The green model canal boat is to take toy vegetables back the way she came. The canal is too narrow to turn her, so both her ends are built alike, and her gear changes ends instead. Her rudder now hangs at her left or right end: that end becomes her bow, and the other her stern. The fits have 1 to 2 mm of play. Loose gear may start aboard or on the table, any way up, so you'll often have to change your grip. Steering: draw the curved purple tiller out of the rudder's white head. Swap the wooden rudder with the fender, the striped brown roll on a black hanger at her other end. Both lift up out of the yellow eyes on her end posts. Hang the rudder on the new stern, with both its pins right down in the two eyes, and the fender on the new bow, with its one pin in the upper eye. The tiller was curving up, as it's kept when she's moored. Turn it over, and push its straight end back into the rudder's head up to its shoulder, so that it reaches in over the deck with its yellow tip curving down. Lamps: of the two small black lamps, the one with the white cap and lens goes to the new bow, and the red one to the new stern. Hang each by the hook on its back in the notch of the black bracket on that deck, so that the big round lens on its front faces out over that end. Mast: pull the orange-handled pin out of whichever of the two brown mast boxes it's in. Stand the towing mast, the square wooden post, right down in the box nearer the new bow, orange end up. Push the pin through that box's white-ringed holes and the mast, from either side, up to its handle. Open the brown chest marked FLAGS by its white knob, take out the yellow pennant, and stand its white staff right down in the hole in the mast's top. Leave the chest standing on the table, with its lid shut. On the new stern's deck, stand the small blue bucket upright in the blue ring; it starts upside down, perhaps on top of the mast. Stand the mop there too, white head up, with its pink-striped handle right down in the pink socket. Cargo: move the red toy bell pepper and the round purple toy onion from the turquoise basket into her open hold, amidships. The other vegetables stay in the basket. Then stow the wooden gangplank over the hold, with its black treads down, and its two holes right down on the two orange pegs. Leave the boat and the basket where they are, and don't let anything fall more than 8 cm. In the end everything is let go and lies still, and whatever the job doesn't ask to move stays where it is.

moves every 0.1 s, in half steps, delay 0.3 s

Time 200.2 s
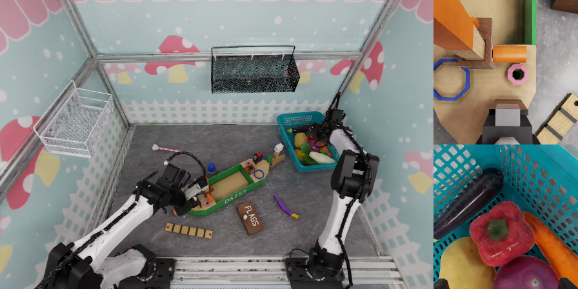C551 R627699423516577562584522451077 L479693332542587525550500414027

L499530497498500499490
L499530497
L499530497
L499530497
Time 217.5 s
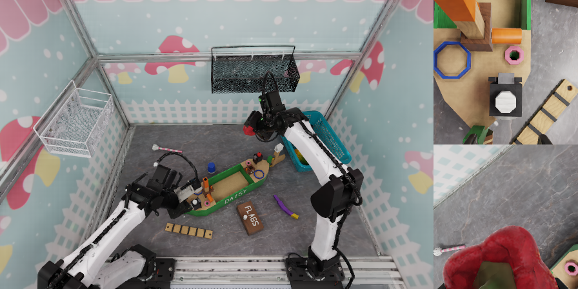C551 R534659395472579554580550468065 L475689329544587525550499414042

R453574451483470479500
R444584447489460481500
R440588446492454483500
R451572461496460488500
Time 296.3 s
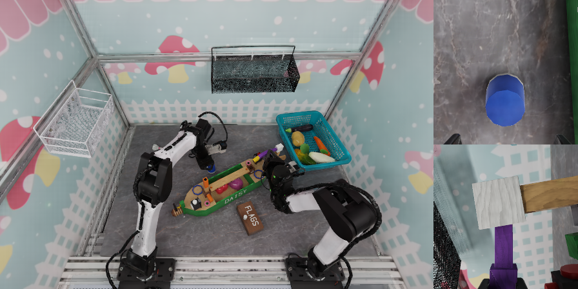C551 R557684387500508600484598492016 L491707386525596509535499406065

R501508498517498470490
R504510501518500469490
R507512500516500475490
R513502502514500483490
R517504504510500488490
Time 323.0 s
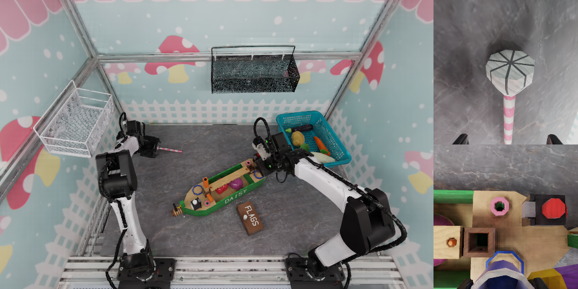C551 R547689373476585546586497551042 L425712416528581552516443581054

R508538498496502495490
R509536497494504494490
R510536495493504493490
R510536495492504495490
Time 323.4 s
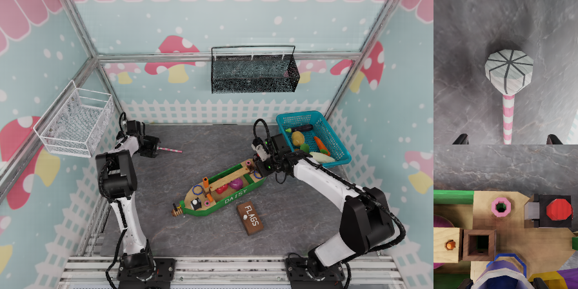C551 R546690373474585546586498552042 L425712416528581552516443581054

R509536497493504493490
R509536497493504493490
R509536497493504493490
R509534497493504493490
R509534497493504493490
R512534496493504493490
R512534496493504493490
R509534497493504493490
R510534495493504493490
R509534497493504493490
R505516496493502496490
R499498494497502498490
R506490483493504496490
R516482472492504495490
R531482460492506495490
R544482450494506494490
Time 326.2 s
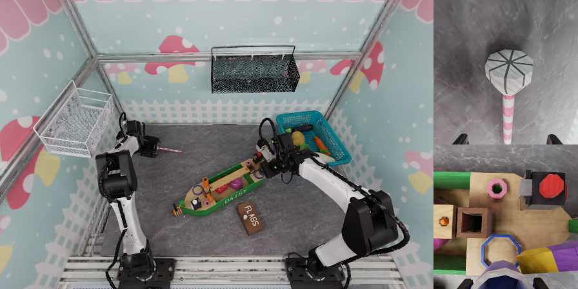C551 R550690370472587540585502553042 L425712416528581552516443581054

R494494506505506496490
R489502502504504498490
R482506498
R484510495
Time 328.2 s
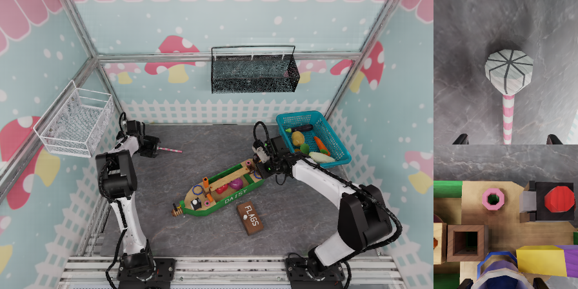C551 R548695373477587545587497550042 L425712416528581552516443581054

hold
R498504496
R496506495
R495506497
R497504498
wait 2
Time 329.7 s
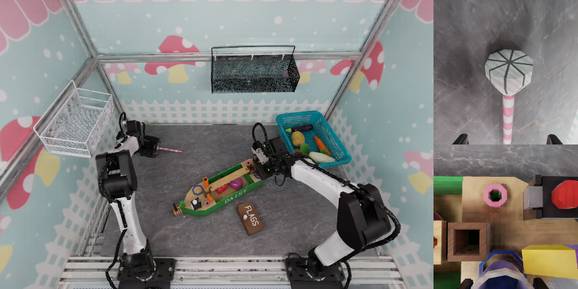C551 R548696372478587543587497550042 L425712416528581552516443581054

R498492506
R499492504
R498492506
R499492504
R499494504
R500498500
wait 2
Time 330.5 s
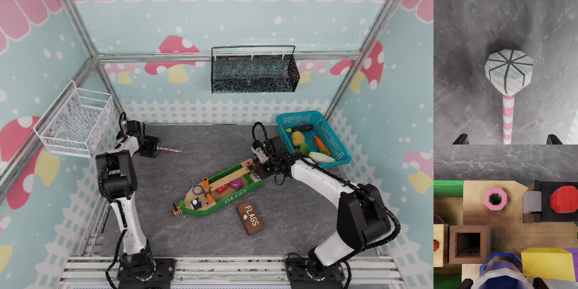C551 R547695373478587544587497550042 L425712416528581552516443581054

R501504498
R501508498
R501512498
R502516497
R504522498
R505528496498500503490
R507530493
R507528493
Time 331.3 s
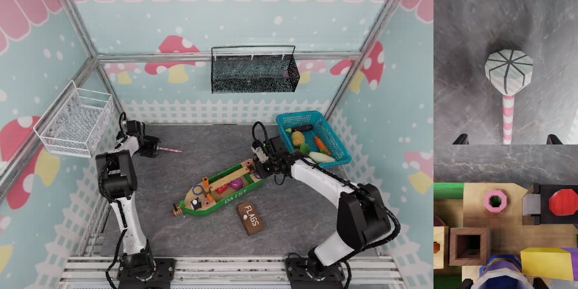C551 R547695373477587545587497550042 L425712416528581552516443581054

R504520493
R504518493
R504518493
R504518493
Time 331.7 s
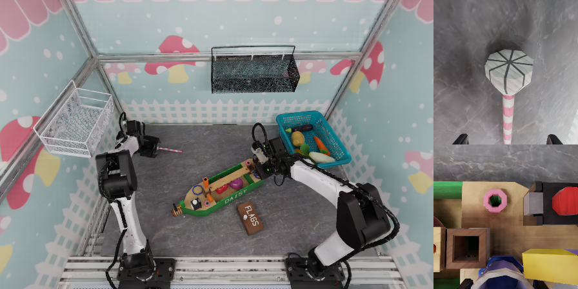C551 R547696373477586545587497550042 L425712416528581552516443581054

R504514493
R504512493
R505512492
R504512491
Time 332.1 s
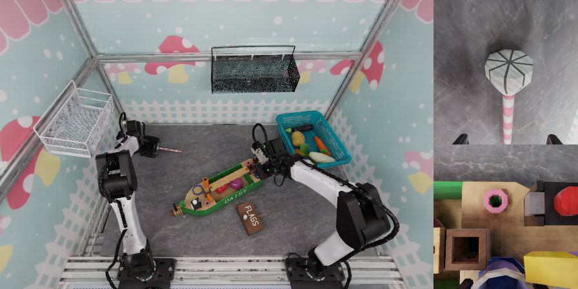C551 R547697373476586545587498550042 L425712416528581552516443581054

R504512491
R504512491
R504512491
R504512491
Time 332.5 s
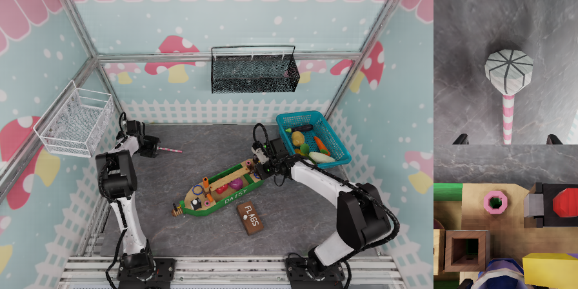C551 R547697374475586545587498550042 L425712416528581552516443581054

R504512491
R504512491
R504506493
R502498497498500499490
R502492497
R501486498
R501486498
R501486498
R501486498
R501486498
R500486500
R499486504
R498488506
R498490506
R499494504
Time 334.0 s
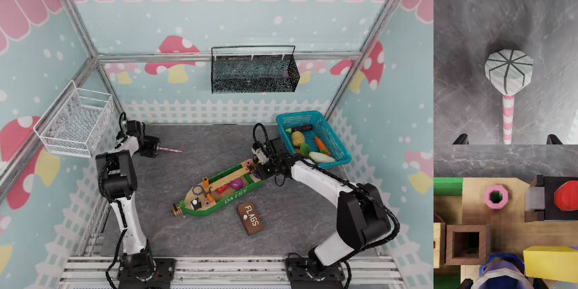C551 R547697372476587543587499550042 L425712416528581552516443581054

R499494504
R499494504
R498494503
R498494503
R498494503
R498494503
R498494503
R498494503
R498494503
R499496502
R499496502
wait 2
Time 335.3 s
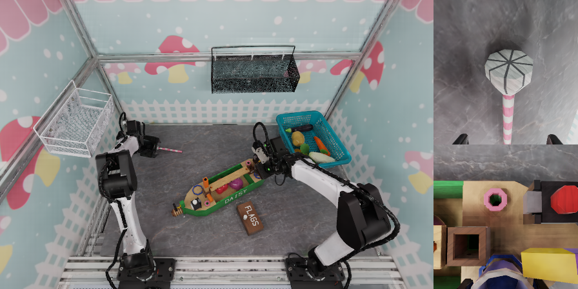C551 R547696373476587544587498550042 L425712416528581552516443581054

hold
hold
hold
hold
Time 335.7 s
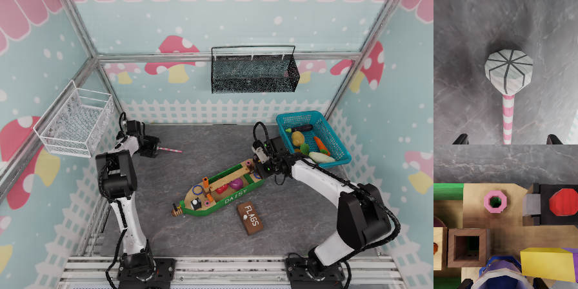C551 R547695373476586545587498550042 L425712416528581552516443581054

R502502497
R504500493498500499490
R504502493
R503504492
R503508492
R503508492
R503508492
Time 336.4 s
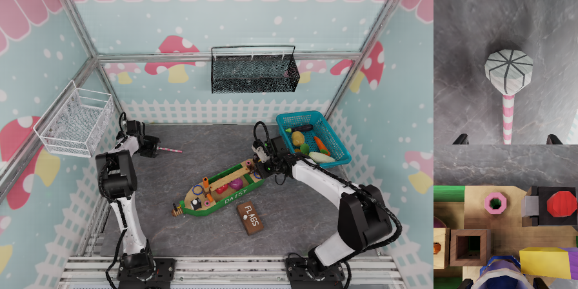C551 R547694373475586546587498550042 L425712416528581552516443581054

R503508492
R503508492
R504508493
R504508493
R504508493
R502508494
R502506494
R501506496
R502506497
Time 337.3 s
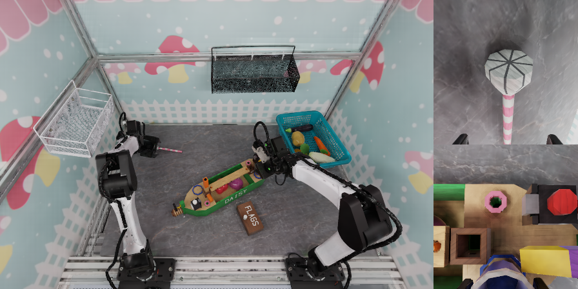C551 R547695373476586545587498550042 L425712416528581552516443581054

R501506498
R501504498
hold
hold
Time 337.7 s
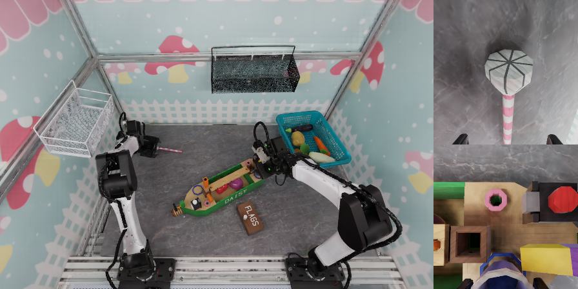C551 R548695373476586544587498550042 L425712416528581552516443581054

R501506498
R501510498
R500512500
R499510504
R496510507
R495514508503500499490
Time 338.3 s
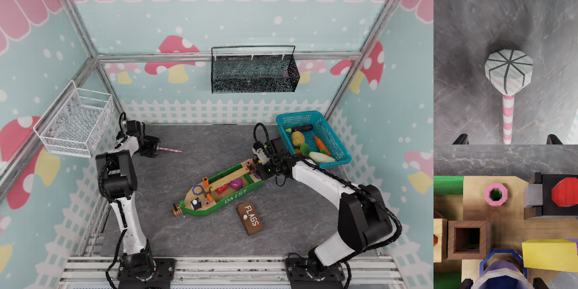C551 R548696372476587543587499550042 L425712416528581552516443581054

R496514507
R497514505
R499514504
R499514504
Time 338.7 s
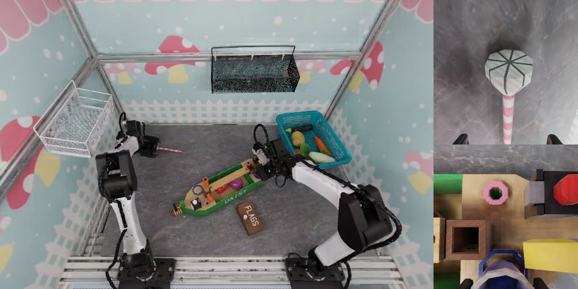C551 R548697372476587544587498550042 L425712416528581552516443581054

R499512504
R499512504
R498512503
R498510503
R499506502
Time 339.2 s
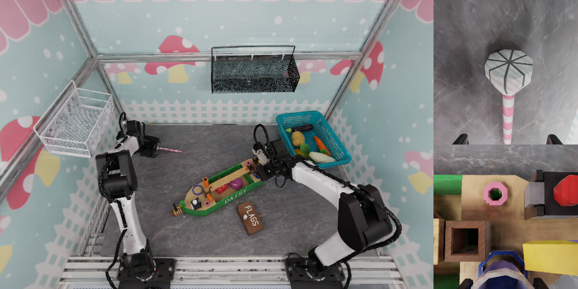C551 R548698372476587544587498550042 L425712416528581552516443581054

hold
hold
R500502500498500499516 L503510509500500500465
R499502497498500499516 L508520517500500500465
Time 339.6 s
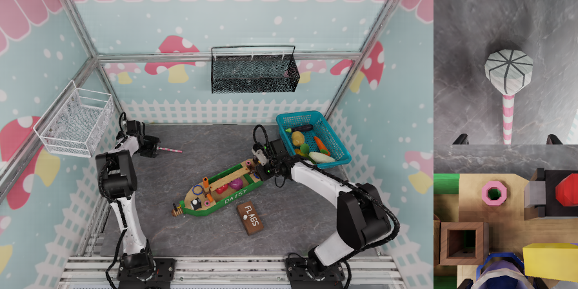C551 R548699372477587544587498550042 L425712416528581552516443581054

R499502497498500499515 L510530525500500500482
L511542534
R498494499 L515554536
R498494499 L515562531
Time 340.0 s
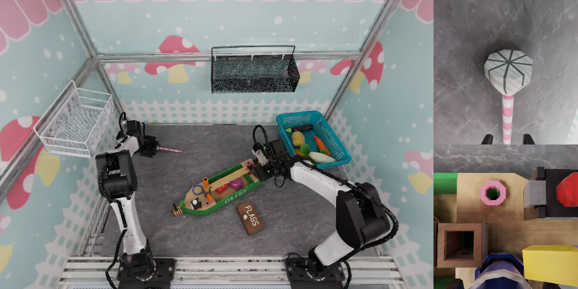C551 R548699372477587543587498550056 L425712417528580552516442580020

R503482492 L511550524
R508468484 L505532518
R507468486 L500520514
R507456486 L498516513
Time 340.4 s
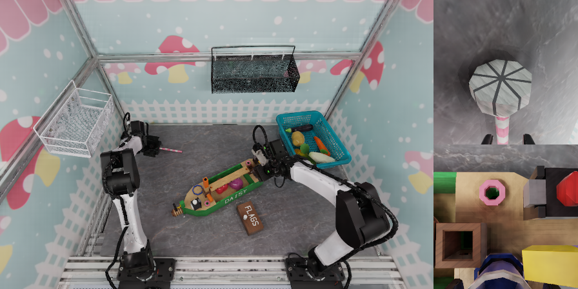C551 R548699372477587543587498550057 L427717420529581552516443580020

R508452488 L500518512
R508452488 L501522510
R507450490505500503500 L500520507
R506452494505500503500 L503516502
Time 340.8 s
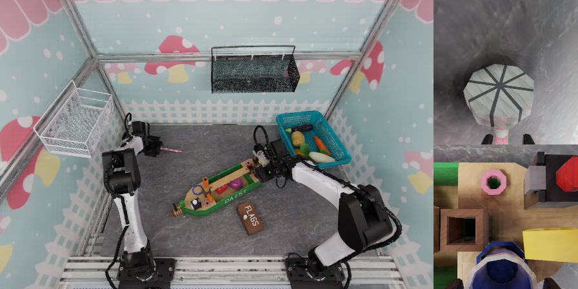C551 R549698370478588542587498550057 L427718421529580552516442580020

R505452496507500504500 L502506501
R503456499507500504500
R506456499507500504500
R506456499505502503500
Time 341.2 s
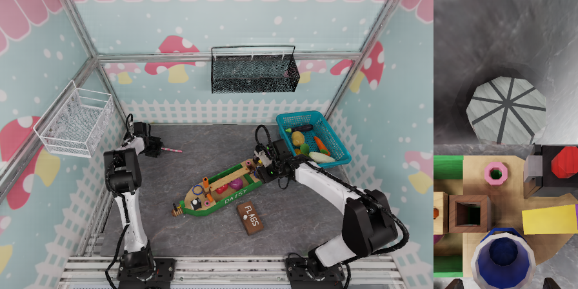C551 R550695367478589541587498550057 L427720422528581552516443581020

R503458502505502503500
R504462505507502504500
R501466506507500504500
R502468504507500504500
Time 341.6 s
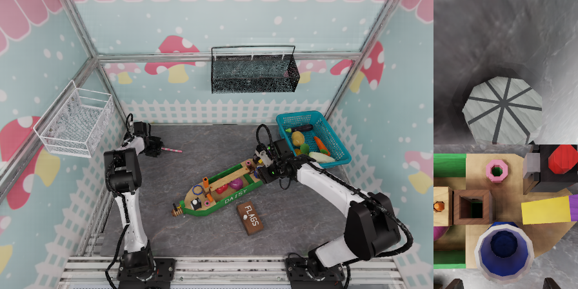C551 R551693366478589541587498550057 L427720422528581552516443580020

R502470504507502504500
R503470507507502504500
R501474506505500503500
R499482504
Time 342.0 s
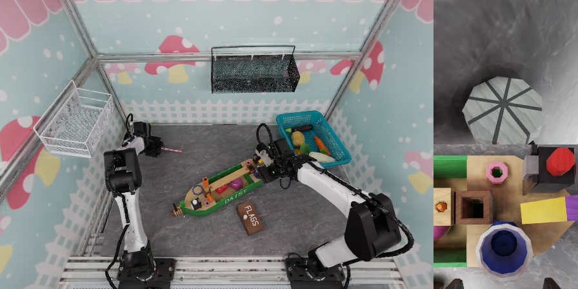C551 R551692366478588541587498550057 L427720422528581552516443580020

R499494502
hold
L500502500499500502480
L500502500500500500480
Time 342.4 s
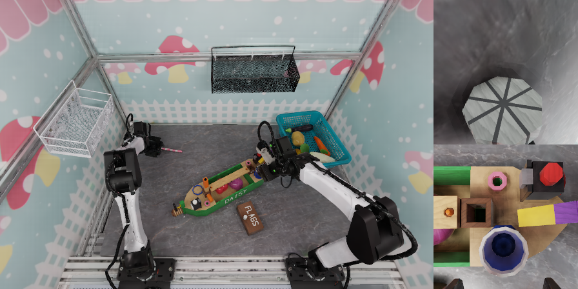C551 R550689367477587544587498550057 L427720422528581552516443580020

L500502500500500500492
L501502498500500500492
L501502498500500500492
hold
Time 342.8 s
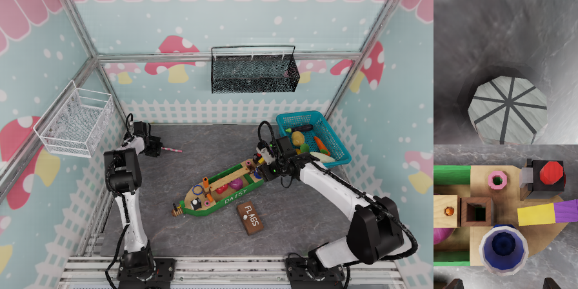C551 R551689367477587543587498550057 L427720422528581552516443580009

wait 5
L501502496
hold
hold
hold
hold
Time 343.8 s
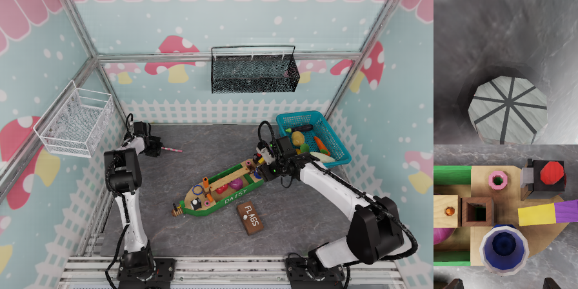C551 R550689367477587543587498550057 L427720423528580552516442580009

hold
L499502497
R500476507497500505500 L501484498
R500454514493500510500 L500466500500500500492
R500424529487500520500 L522440495506506506492
R501420534480498527500 L543414490510510514492
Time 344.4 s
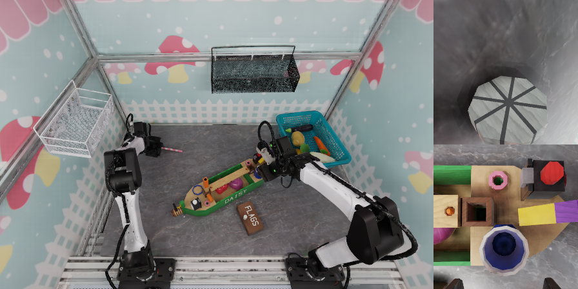C551 R551688367476587543587499550057 L427720423528580553516442580009

R503450528473496527500 L563400484517514521492
R501480517470494528500 L572392485525516524492
R497500508469492530500 L569396490530516527492
R494508498473492523500 L537418505527510520492
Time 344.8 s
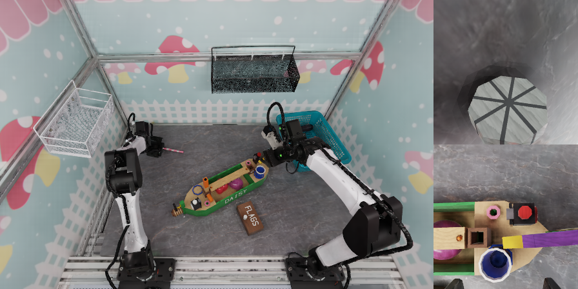C551 R552671377467583545588510547057 L433716420526582551521444580009

R495502504478494524500 L535424508529510521492
R496494507481494526500 L541424507531512525492
R498488518483496530500 L553416499532514528492
R498498511486496522500 L544416510532512521492
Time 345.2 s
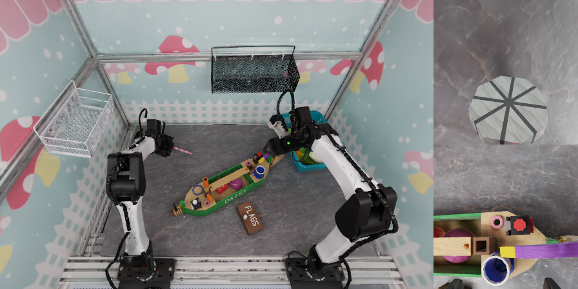C551 R554668380457582537585524546057 L445708415524581554533441573009

R496504507486496522500 L546414513535512520492
R495506508485494523500 L545422508535510523492
R497504515486496525500 L552426501535510527492
R502512518486496525500 L569418500537514527492
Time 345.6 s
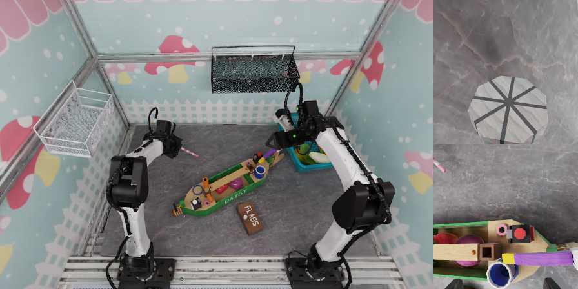C551 R556665384449578536583534545057 L454704412521579558545440566009

R501522513487496523500 L572410504539516528492
R498524511487496523500 L561412506540514526492
R498528511489496521500 L557414504540512526492
R498532513491496521500 L560416503540512526492
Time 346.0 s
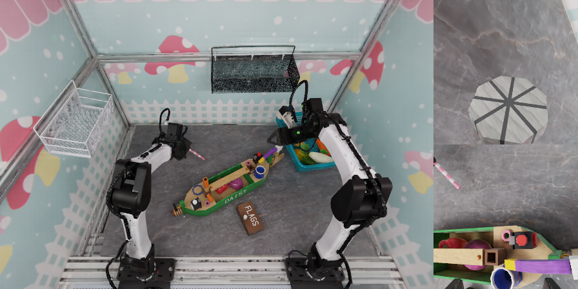C551 R558664387441573533579544543057 L467700408516576563559441555009

R498534513494496517500 L560414503540512526492
R497536512495496516500 L563410503540512526492
R495540508493496514500 L564408501540512526492
R496542507493496514500 L559410500541510525492
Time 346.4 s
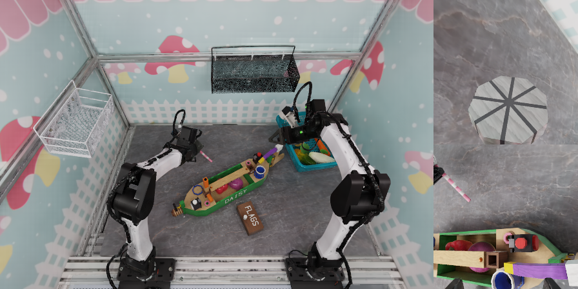C551 R560666389436569532575550542057 L479695404514570570572444542009

R493538503492496512500 L562410500541510525492
R493532500492496509500 L563410498541510525492
R491528499493496507500 L560410499540510523492
R491528499491496506500 L562408500538510522492
